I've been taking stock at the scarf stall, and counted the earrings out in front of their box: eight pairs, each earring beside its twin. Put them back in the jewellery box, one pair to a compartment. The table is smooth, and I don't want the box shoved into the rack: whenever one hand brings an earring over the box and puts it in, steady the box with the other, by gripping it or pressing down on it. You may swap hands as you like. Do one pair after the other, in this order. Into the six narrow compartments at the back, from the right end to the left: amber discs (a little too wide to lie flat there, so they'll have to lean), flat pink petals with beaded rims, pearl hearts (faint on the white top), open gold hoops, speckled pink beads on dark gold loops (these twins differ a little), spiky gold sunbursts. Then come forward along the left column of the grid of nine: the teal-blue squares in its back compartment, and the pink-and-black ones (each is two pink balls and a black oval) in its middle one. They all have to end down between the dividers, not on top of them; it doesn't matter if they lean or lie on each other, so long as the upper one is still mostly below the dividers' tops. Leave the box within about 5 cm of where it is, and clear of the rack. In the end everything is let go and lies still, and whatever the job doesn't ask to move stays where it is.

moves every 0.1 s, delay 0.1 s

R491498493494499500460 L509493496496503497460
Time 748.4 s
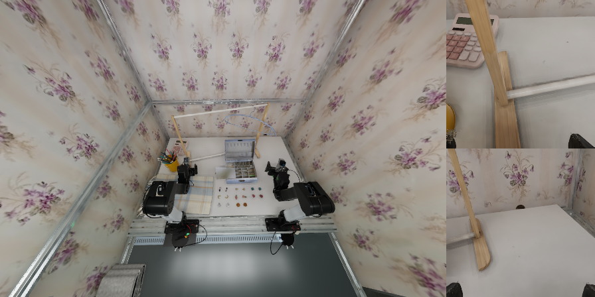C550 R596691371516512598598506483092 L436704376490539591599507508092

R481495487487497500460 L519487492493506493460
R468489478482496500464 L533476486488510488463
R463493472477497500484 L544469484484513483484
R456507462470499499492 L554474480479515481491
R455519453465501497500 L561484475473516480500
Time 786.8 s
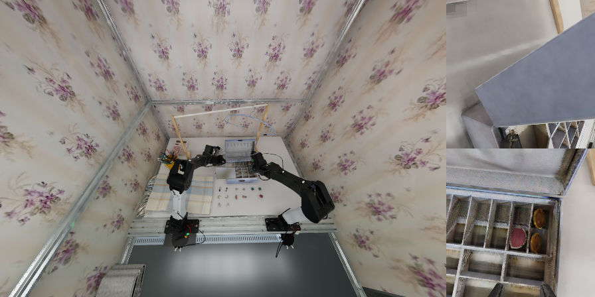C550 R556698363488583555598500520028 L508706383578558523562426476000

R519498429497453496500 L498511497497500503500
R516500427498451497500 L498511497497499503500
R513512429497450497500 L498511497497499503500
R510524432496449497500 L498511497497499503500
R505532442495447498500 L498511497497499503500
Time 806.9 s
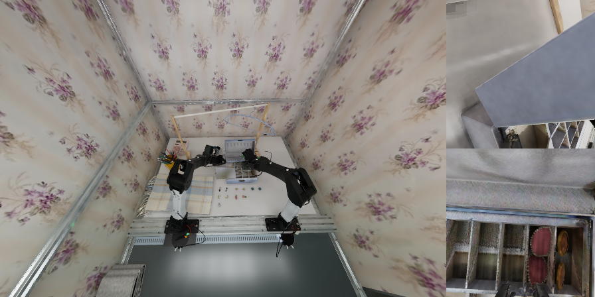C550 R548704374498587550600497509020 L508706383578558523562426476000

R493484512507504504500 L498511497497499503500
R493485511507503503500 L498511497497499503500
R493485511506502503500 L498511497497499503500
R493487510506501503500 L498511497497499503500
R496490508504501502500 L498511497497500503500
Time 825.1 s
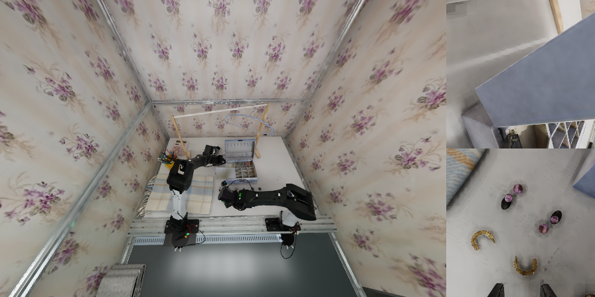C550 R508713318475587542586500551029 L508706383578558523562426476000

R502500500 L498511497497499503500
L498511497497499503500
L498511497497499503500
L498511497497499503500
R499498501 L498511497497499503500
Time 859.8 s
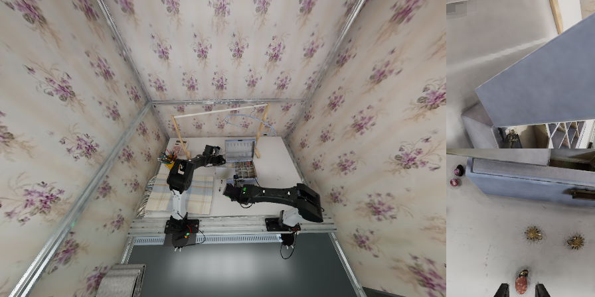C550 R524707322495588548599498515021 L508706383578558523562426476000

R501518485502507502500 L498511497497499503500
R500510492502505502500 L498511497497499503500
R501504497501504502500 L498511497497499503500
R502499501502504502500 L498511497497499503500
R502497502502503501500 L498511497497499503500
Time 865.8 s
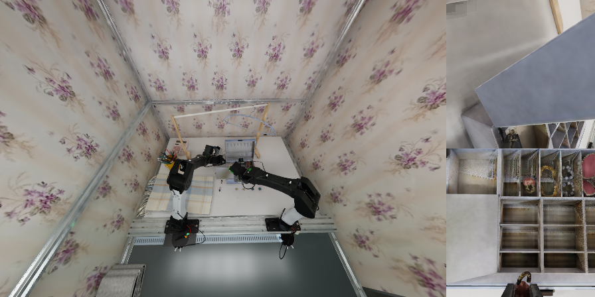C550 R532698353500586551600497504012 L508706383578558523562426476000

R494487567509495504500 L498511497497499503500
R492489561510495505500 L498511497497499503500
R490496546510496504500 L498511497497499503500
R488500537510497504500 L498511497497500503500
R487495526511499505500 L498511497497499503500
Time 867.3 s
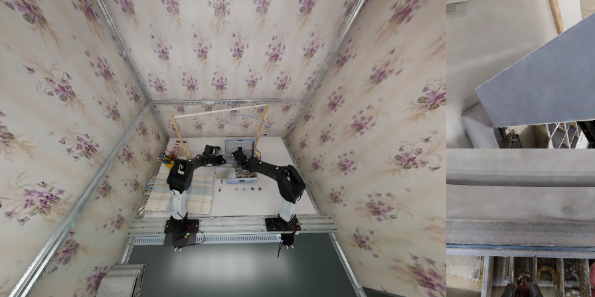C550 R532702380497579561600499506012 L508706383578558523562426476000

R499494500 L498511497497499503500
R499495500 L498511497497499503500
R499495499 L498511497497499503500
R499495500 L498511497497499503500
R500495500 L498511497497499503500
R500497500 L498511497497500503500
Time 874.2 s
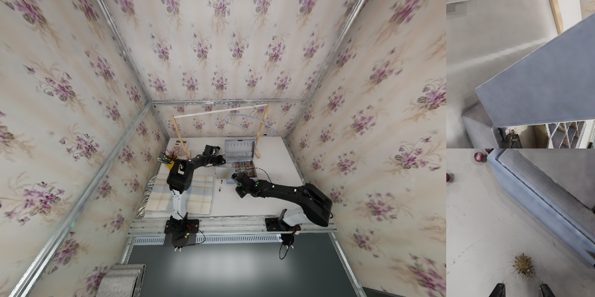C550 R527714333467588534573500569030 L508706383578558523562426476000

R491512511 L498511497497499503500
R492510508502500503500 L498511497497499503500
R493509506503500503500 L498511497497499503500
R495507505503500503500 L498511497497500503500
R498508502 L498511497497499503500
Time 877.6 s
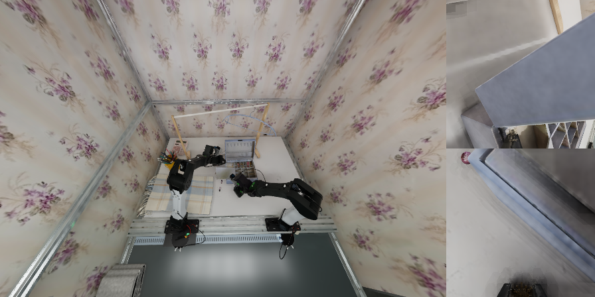C550 R524720335466587535573501569017 L508706383578558523562426476000

R502501500500500499494 L498511497497500503500
R502501500500500499494 L498511497497499503500
R502491500500501499504 L498511497497499503500
R502481500 L498511497497499503500
R502465500500506500500 L498511497497499503500
R499448503502512501500 L498511497497499503500
R494430516505518504500 L498511497497499503500
R493421523506521505500 L498511497497499503500
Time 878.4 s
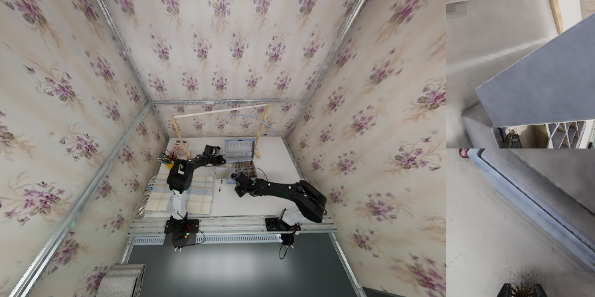C550 R526714334471589534575499566017 L508706383578558523562426476000

R499438546505522504500 L498511497497499503500
R507458563504523503500 L498511497497499503500
R511479575503524501500 L498511497497499503500
R511490577502523501500 L498511497497499503500
R504494566504520502500 L498511497497499503500
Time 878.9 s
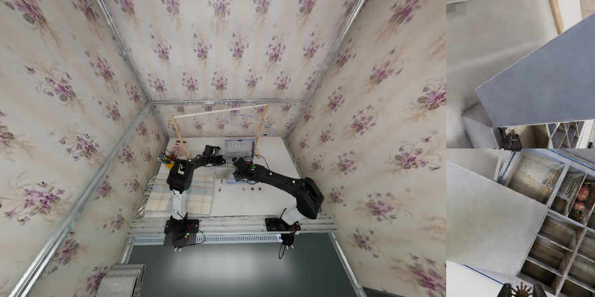C550 R526697354479587545590498545017 L508706383578558523562426476000

R500493559506520504500 L498511497497499503500
R497497546507520505500 L498511497497499503500
R496500539508521505500 L498511497497499503500
R496497529508522505500 L498511497497499503500
R495490525510523506500 L498511497497499503500
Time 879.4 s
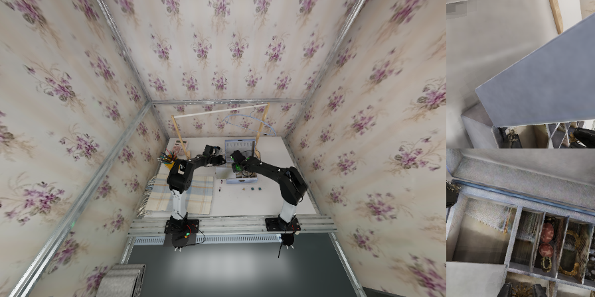C550 R528703370492588547597496524017 L508706383578558523562426476000

R494483521510518506500 L498511497497499503500
R494481517509513506500 L498511497497499503500
R493483514507508505500 L498511497497499503500
R493485512506506504500 L498511497497499503500
R493486511506504504500 L498511497497499503500
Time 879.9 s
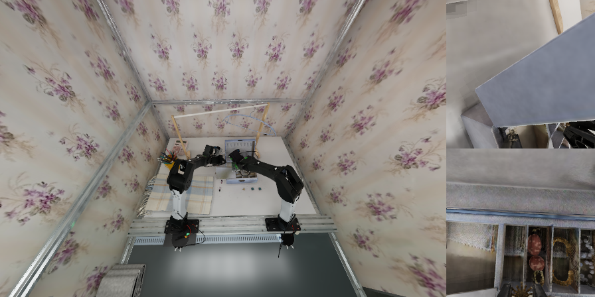C550 R529704373498586551600497509017 L508706383578558523562426476000

R493486511506504504500 L498511497497499503500
R494488509505503503500 L498511497497499503500
R495491507504502503500 L498511497497499503500
R496495505503501502500 L498511497497499503500
R498499502 L498511497497499503500
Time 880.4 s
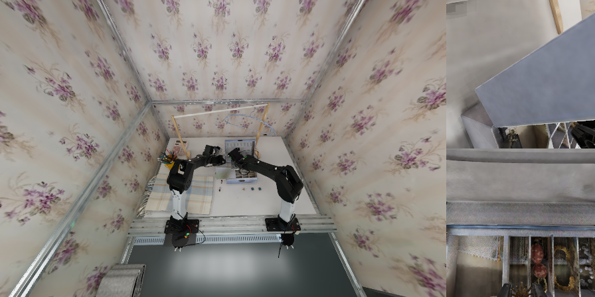C550 R528700376498584555600499505017 L508706383578558523562426476000

L498511497497499503500
L498511497497499503500
L498511497497499503500
L498511497497499503500
L498511497497499503500
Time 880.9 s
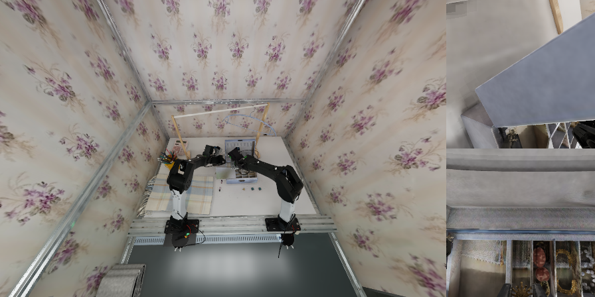C550 R527700376497583556600500505017 L508706383578558523562426476000

R501501499 L498511497497499503500
R501502499 L498511497497499503500
R501501499 L498511497497499503500
R501501499 L498511497497499503500
R501502499 L498511497497499503500
R501502499 L498511497497499503500
R501502499 L498511497497499503500
R501501499 L498511497497499503500
L498511497497499503500
L498511497497499503500
R500507499 L498511497497499503500
R499513498 L498511497497499503500
R498516499 L498511497497499503500
R497517501 L498511497497499503500
R496513502 L498511497497499503500
R496509503 L498511497497499503500
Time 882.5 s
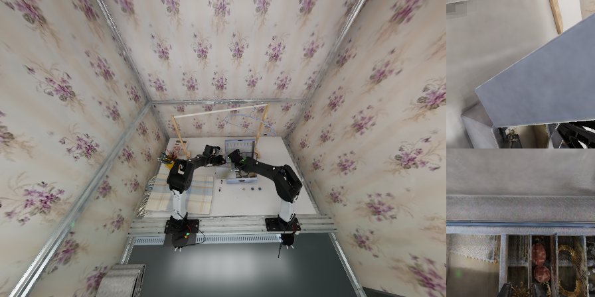C550 R528705375498584554600499505017 L508706383578558523562426476000

R496503503 L498511497497499503500
R496501503 L498511497497499503500
R497500502 L498511497497499503500
R497500501 L498511497497499503500
R498501501 L498511497497499503500
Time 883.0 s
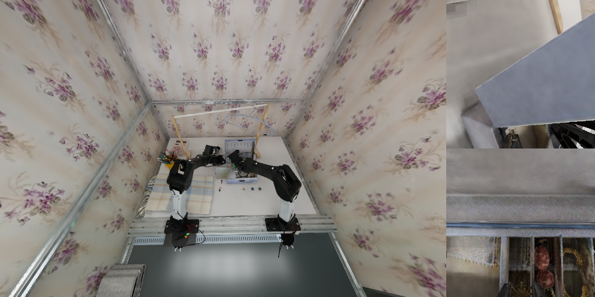C550 R528707376498583555600499505017 L508706383578558523562426476000

R498500501 L498511497497499503500
L498511497497499503500
L498511497497499503500
L498511497497499503500
L498511497497499503500
R499500500500499500514 L498511497497499503500
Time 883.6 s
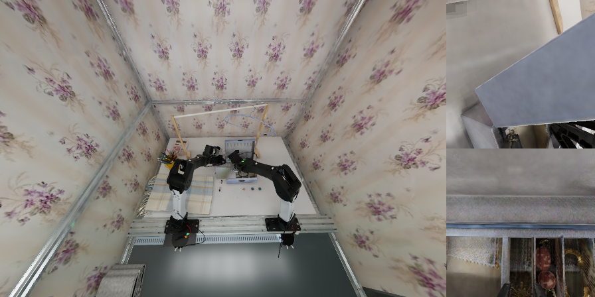C550 R527707376498583555600500505017 L508706383578558523562426476000

R499500500500499500508 L498511497497499503500
L498511497497499503500
R496501500 L498511497497499503500
R498501499 L498511497497499503500
L498511497497499503500
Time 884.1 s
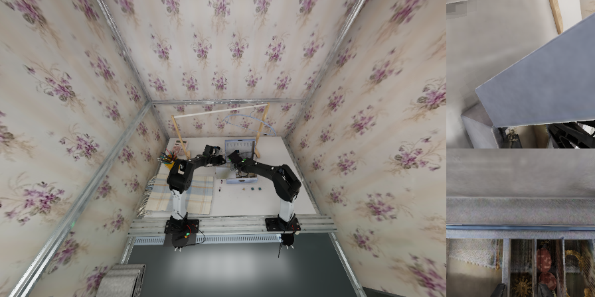C550 R527707376497583556600500505025 L508706383578558523562426476000

L498511497497499503500
R502491496 L498511497497499503500
R502482493 L498511497497499503500
R505473482499503499500 L498511497497499503500
R507463470499505500500 L498511497497499503500
R513463452499512501500 L498511497497499503500
R519468441500518501500 L498511497497500503500
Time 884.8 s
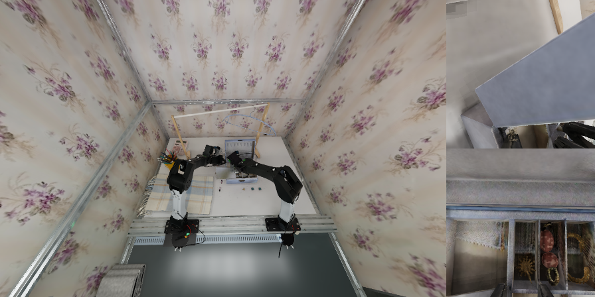C550 R526704370497585553600500506025 L508706383578558523562426476000

R528481429499524500500 L498511497497500503500
R534491423498527498500 L498511497497499503500
R536502428499529498500 L498511497497499503500
R535507435500530499500 L498511497497499503500
R532519457501531499500 L498511497497500503500
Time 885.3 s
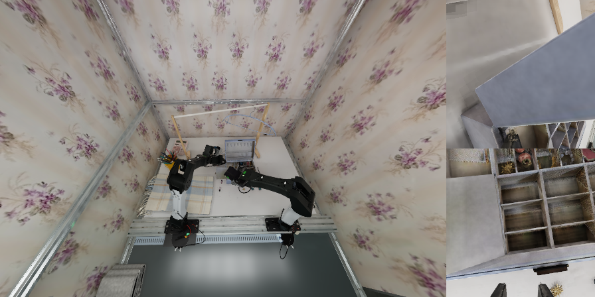C550 R530701341506587549599500487025 L508706383578558523562426476000

R527527475502531499500 L498511497497500503500
R521526491502530499500 L498511497497499503500
R517526497502529498500 L498511497497499503500
R514515500502528499500 L498511497497499503500
R512505501502527499500 L498511497497499503500
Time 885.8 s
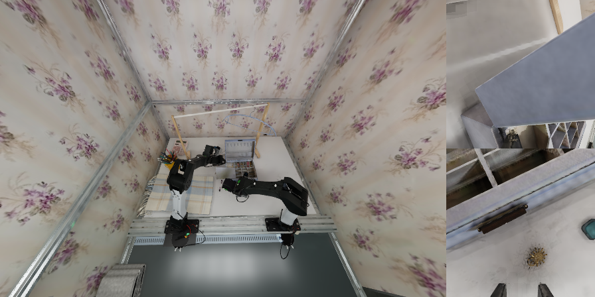C550 R534713331521588542590499457025 L508706383578558523562426476000

R509495502502520500500 L498511497497499503500
R508492501502513499500 L498511497497499503500
R512492499501508498500 L498511497497499503500
R512493499500506497500 L498511497497499503500
R511493500500505496500 L498511497497499503500
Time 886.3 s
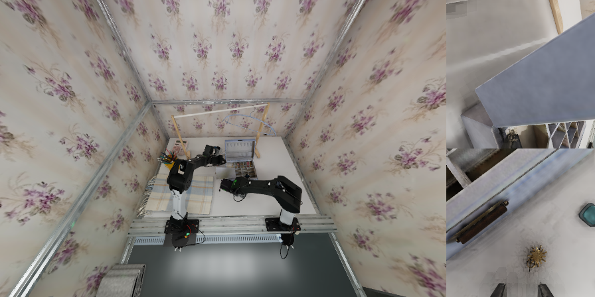C550 R534715331525588539582502443025 L508706383578558523562426476000

R511493500500504496500 L498511497497499503500
R510493500500503496500 L498511497497500503500
R508495500500502497500 L498511497497500503500
R506496501 L498511497497499503500
R503497502 L498511497497499503500
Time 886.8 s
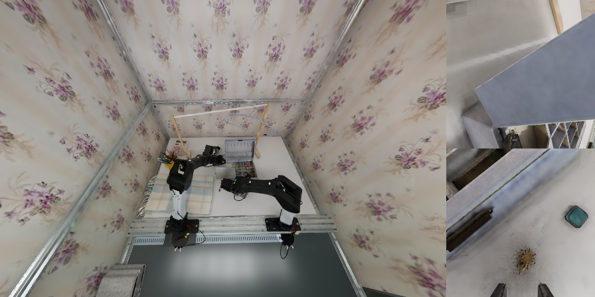C550 R536714331529588537580499440025 L508706383578558523562426476000

R500497502 L498511497497499503500
R499498502 L498511497497499503500
R499498502 L498511497497499503500
L498511497497500503500
L498511497497500503500
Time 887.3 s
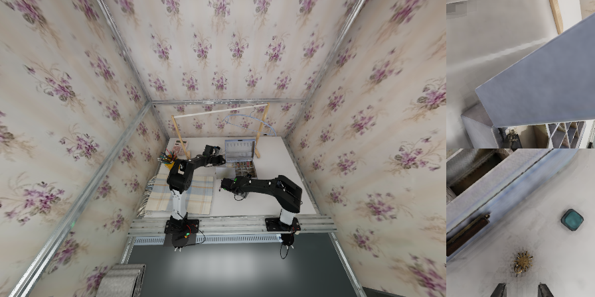C550 R537714331530588537579499439025 L508706383578558523562426476000

L498511497497499503500
R502502503501499500510 L498511497497499503500
R505504506501499501510 L498511497497499503500
R508508509500499501505 L498511497497499503500
R510511510 L498511497497499503500
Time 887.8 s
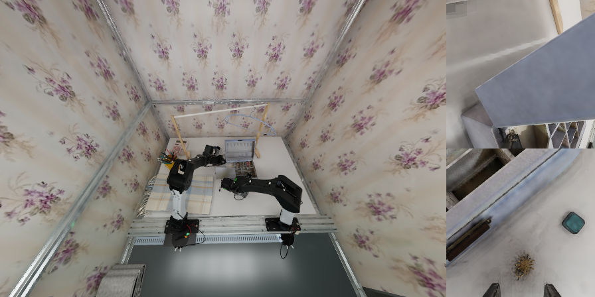C550 R538714332530587538579499439034 L508706383578558523562426476000

R506513508 L498511497497499503500
R501514505 L498511497497499503500
R499514502 L498511497497499503500
R499514501 L498511497497499503500
R500514500 L498511497497499503500
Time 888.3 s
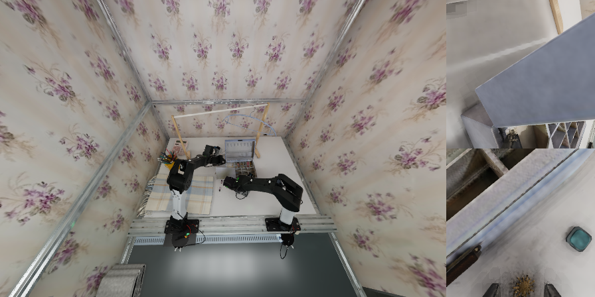C550 R540717335529588538579500439034 L508706383578558523562426476000

R501513499 L498511497497499503500
R502512499 L498511497497499503500
R503511498 L498511497497499503500
R503511498499499498500 L498511497497499503500
R503510498499499497500 L498511497497499503500
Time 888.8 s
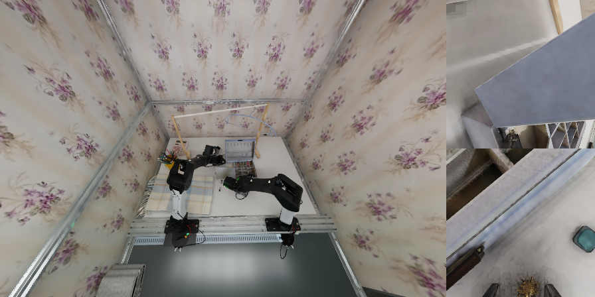C550 R539718335528588539579502439034 L508706383578558523562426476000

R503510498499499497500 L498511497497499503500
R503508498 L498511497497499503500
R501504499 L498511497497499503500
R500502499 L498511497497499503500
R500502498 L498511497497499503500
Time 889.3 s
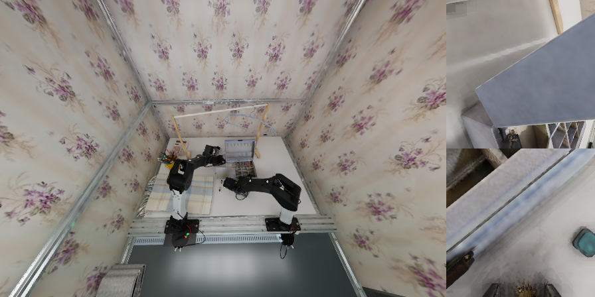C550 R540720335530587539579500439034 L508706383578558523562426476000

R500502498 L498511497497500503500
R501502499 L498511497497500503500
R501502499 L498511497497499503500
R500502498 L498511497497499503500
R500502498 L498511497497499503500
R500502498 L498511497497500503500
R501502499 L498511497497499503500
R501502499 L498511497497499503500
R501502499 L498511497497499503500
R500502498499500500476 L498511497497499503500
R500502498499500500476 L498511497497499503500
R500502498498500500488 L498511497497499503500
R501502497498500500495 L498511497497499503500
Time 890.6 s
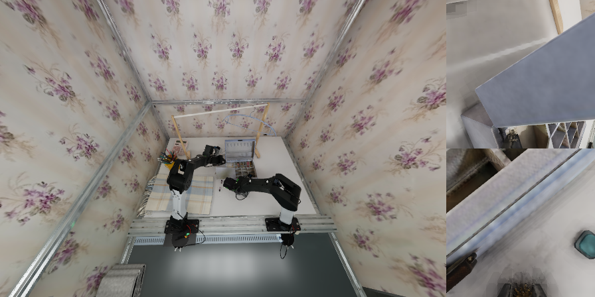C550 R540720336530587540579501439017 L508706383578558523562426476000

R500502497498500500495 L498511497497499503500
R500502497498500500495 L498511497497499503500
R500493497498500500505 L498511497497499503500
R500483497 L498511497497500503500
R500468498499495500500 L498511497497499503500
R499452499501490500500 L498511497497499503500
R494432508504486501500 L498511497497499503500
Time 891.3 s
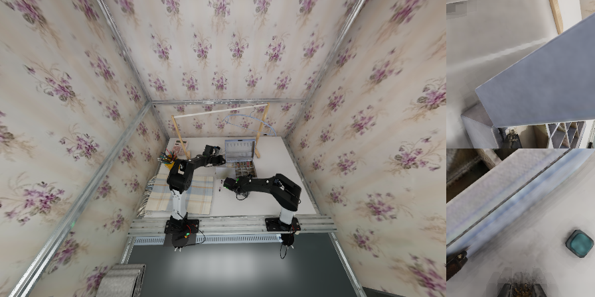C550 R541719334531587538581497441017 L508706383578558523562426476000

R491419515506484502500 L498511497497499503500
R486431538507483501500 L498511497497499503500
R486449555507482498500 L498511497497499503500
R485468571507482496500 L498511497497499503500
R480479578507480496500 L498511497497499503500
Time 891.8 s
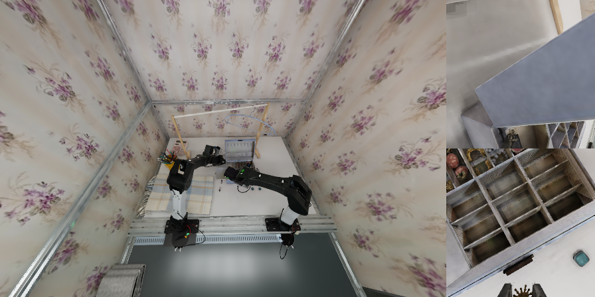C550 R536699345521587545590501456017 L508706383578558523562426476000

R474483577508479498500 L498511497497500503500
R471481576509478500500 L498511497497500503500
R471483567510478502500 L498511497497499503500
R473488560510478503500 L498511497497499503500
R479494546510479503500 L498511497497499503500
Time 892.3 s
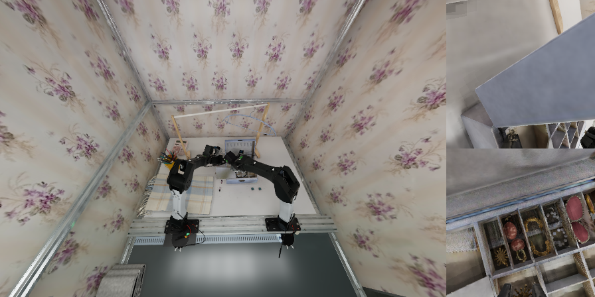C550 R531700371515584552597496477017 L508706383578558523562426476000

R481496539510479504500 L498511497497499503500
R483492529510480504500 L498511497497500503500
R485490522510480504500 L498511497497499503500
R486485517509485505500 L498511497497499503500
R486479515509490506500 L498511497497499503500
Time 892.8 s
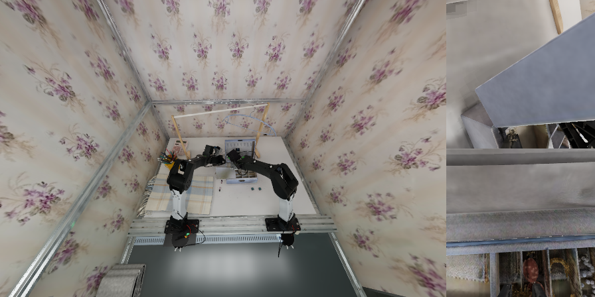C550 R529706379505583556600494500017 L508706383578558523562426476000

R487474514509495507500 L498511497497500503500
R490474513508498507500 L498511497497499503500
R492475511508499507500 L498511497497499503500
R492475511507500507500 L498511497497499503500
R493476510507500506500 L498511497497499503500
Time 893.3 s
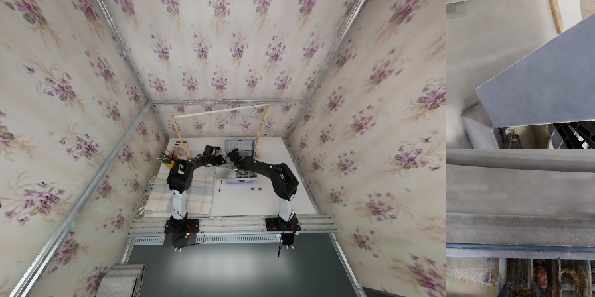C550 R528706380500581558600495507017 L508706383578558523562426476000

R495479507506500505500 L498511497497500503500
R496483506504500503500 L498511497497499503500
R497491504 L498511497497499503500
R499497502 L498511497497499503500
L498511497497499503500
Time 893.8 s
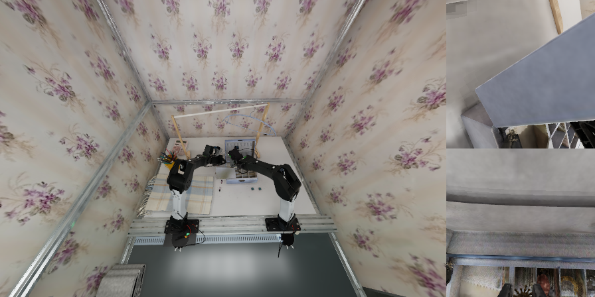C550 R526700382496578563600500507017 L508706383578558523562426476000

L498511497497499503500
R500502500 L498511497497499503500
R501503499 L498511497497500503500
R501504499 L498511497497499503500
R502505498 L498511497497499503500
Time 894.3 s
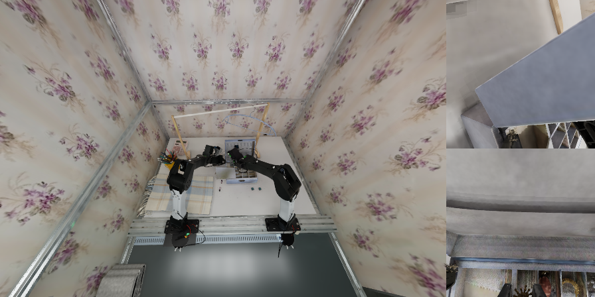C550 R526699383496577563600500507017 L508706383578558523562426476000

R502505498 L498511497497499503500
R501504499 L498511497497500503500
R501504499 L498511497497500503500
R501503499 L498511497497499503500
R500503500 L498511497497499503500
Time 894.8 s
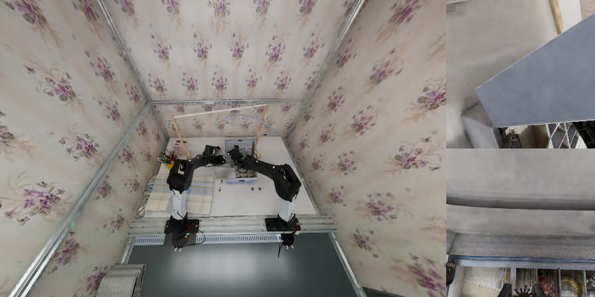C550 R526700383496578562600500507017 L508706383578558523562426476000

R500503500 L498511497497499503500
R500503500 L498511497497499503500
R500502500 L498511497497499503500
R502509501 L498511497497499503500
R503515503 L498511497497499503500
R503519502 L498511497497499503500
R502521501 L498511497497499503500
R501519500 L498511497497499503500
R499514501 L498511497497499503500
R499509501 L498511497497499503500
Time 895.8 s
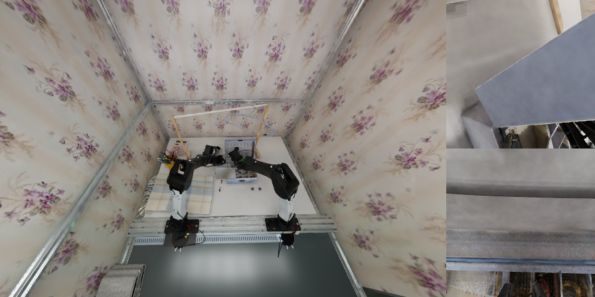C550 R527705383497579561600498506017 L508706383578558523562426476000

R499506501 L498511497497499503500
R500505500 L498511497497499503500
R500505499 L498511497497499503500
R500506499 L498511497497499503500
R501506499 L498511497497499503500
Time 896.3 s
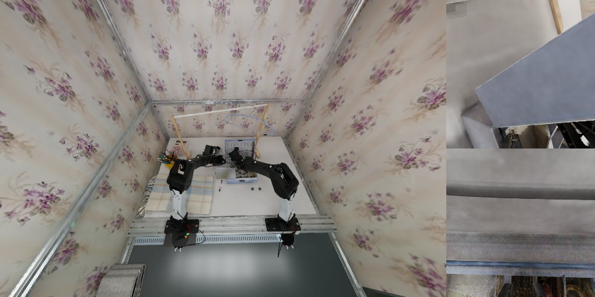C550 R527706384497578562600499506016 L508706383578558523562426476000

R501505499 L498511497497499503500
R500503499 L498511497497500503500
R500502499 L498511497497499503500
R500502499 L498511497497499503500
R500502498 L498511497497499503500
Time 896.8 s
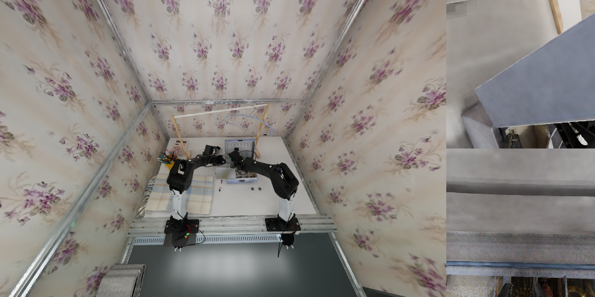C550 R527707384496578563600499506016 L508706383578558523562426476000

R501502498 L498511497497499503500
R500502498 L498511497497499503500
R501502498499500500514 L498511497497499503500
R501502498499500500508 L498511497497499503500
R500502498 L498511497497499503500
R499502498 L498511497497500503500
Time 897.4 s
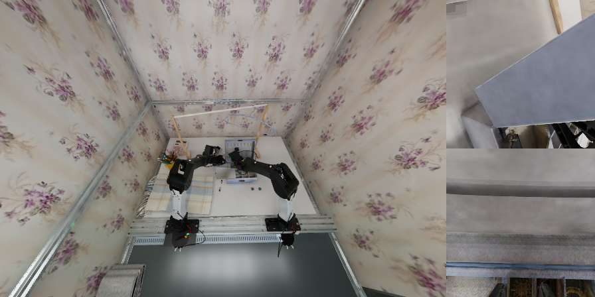C550 R527707384496578563600500506026 L508706383578558523562426476000

R501502498 L498511497497499503500
R501502498 L498511497497499503500
R501502498 L498511497497499503500
R501493495 L498511497497499503500
R501483493 L498511497497500503500
R506473482 L498511497497499503500
R511463472 L498511497497499503500
R522464457499499500500 L498511497497499503500
R528468446500498502500 L498511497497499503500
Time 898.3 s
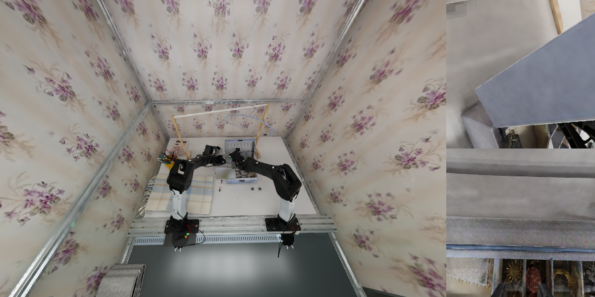C550 R530704379498580560600497507024 L508706383578558523562426476000

R534477437499498502500 L498511497497499503500
R536483435498498503500 L498511497497499503500
R535484436499498503500 L498511497497500503500
R535485435499498503500 L498511497497499503500
R532494440498498503500 L498511497497499503500
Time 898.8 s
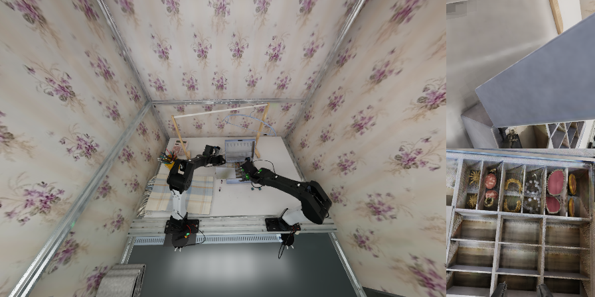C550 R546700352496583556599497511024 L508706383578558523562426476000

R531504444498498503500 L498511497497499503500
R523521461496498502500 L498511497497499503500
R514531475496498501500 L498511497497499503500
R503529490497498502500 L498511497497500503500
R495522499499497504500 L498511497497499503500
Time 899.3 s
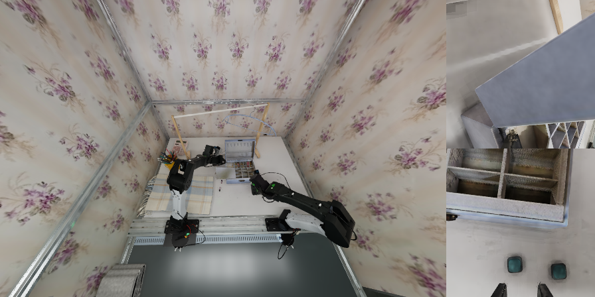C550 R558709333496587549599496516024 L508706383578558523562426476000

R490508506501497505500 L498511497497499503500
R489500508502496505500 L498511497497499503500
R490493509503497505500 L498511497497499503500
R492492508503498504500 L498511497497499503500
R494492507503499503500 L498511497497499503500
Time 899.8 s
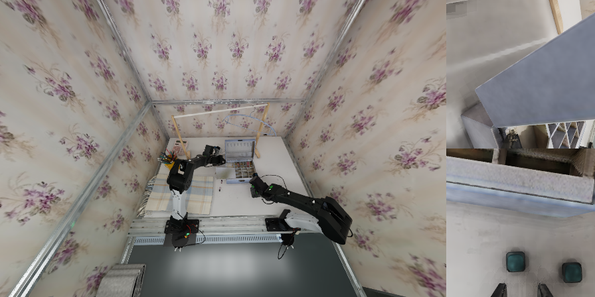C550 R557715331494589545598498519024 L508706383578558523562426476000

R495492506503499503500 L498511497497499503500
R495491507504500503500 L498511497497499503500
R495491507504500503500 L498511497497499503500
R495491506504500503500 L498511497497499503500
R496492505503500502500 L498511497497499503500
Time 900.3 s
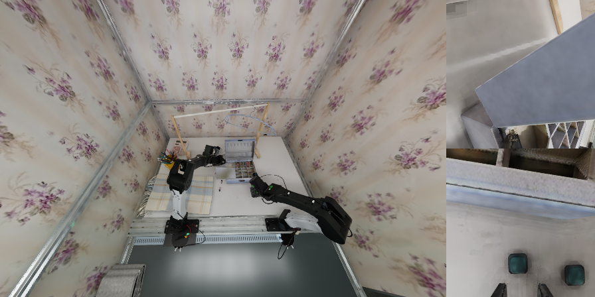C550 R557715332492589545598499520024 L508706383578558523562426476000

R497493504503500502500 L498511497497499503500
R498495503 L498511497497499503500
R498496503 L498511497497499503500
R499497502 L498511497497499503500
R500498502 L498511497497499503500
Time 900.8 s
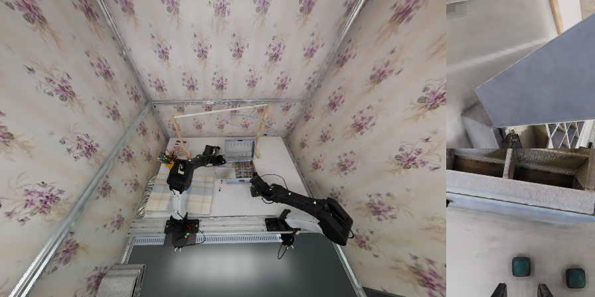C550 R556714333490588547598500520024 L508706383578558523562426476000

R500499501 L498511497497499503500
L498511497497500503500
L498511497497499503500
R499504505500500500509 L498511497497499503500
R498508510500500500509 L498511497497499503500
R498513511500500499505 L498511497497499503500
